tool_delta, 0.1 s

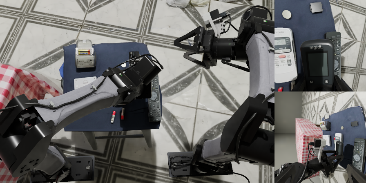R 127 586 354, -87 42 27, 45 89 5, 89. L -1 745 296, 17 92 36, 98 -18 -2, 44. Camera 814, -1 93 36, 100 1 0

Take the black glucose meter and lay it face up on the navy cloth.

R501502501500500500501 L486484521527503503481
